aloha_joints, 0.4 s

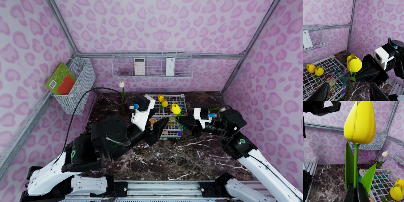R joints 29 55 57 0 -46 -8, 205 -51 413, 26 97 1, 95 -26 16, 4. L joints -75 66 100 -44 -28 -11, 158 36 517, 67 -72 -15, -71 -69 13, 55. Camera -81 59 886, 63 1 -77, 0 -100 -1
[-1.305, 1.149, 1.750, -0.762, -0.480, -0.190, 0.59, 0.513, 0.954, 0.992, -0.002, -0.795, -0.147, 0.05]

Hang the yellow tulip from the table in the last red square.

[-1.272, 1.172, 1.739, -0.716, -0.451, -0.176, 0.60, 0.576, 0.994, 1.017, 0.076, -0.747, -0.091, 0.00]
